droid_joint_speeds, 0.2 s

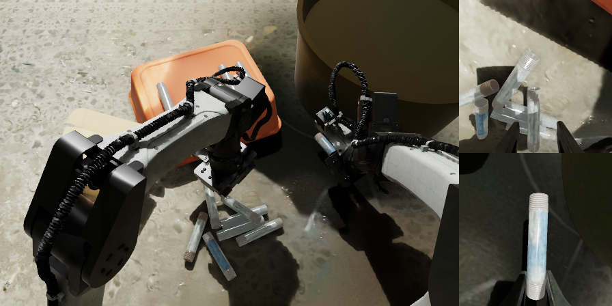R joints -3 97 54 -21 -1 -37, 378 -248 51, 44 0 -90, 51 -83 25, 20. L joints -35 118 93 -65 5 -83, 313 -6 70, -6 -7 -100, 74 -67 1, 39. Camera 0 4 720, 51 -2 -86, -1 -100 1

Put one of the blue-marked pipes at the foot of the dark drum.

[0.00, 0.00, 0.00, -0.01, 0.00, -0.02, 1.00, 0.01, 0.00, 0.01, -0.01, 0.04, 0.01, 0.60]
